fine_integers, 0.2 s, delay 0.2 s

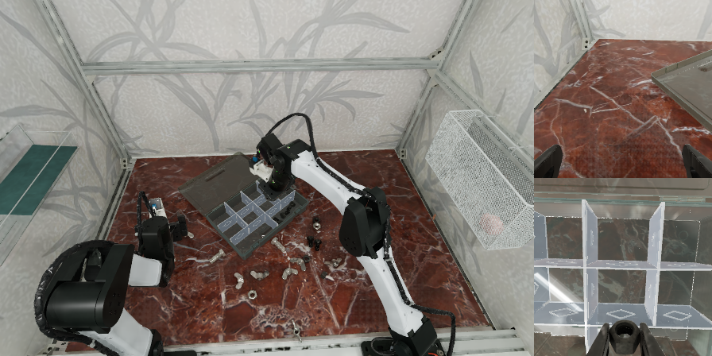R 445 0 98, 22 20 -95, 67 -74 0, 22. L 384 342 81, 90 27 -35, 27 -96 -7, 93. Camera -120 36 816, 67 -3 -74, -5 -100 0
44490,-7,9828,-28015,-10762,-4279,2246,38430,34216,8088,-24043,-2647,-16518,9280

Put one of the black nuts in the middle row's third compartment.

46088,1967,6488,-27878,-10053,-5196,0,38435,34223,8102,-24035,-2645,-16521,9280
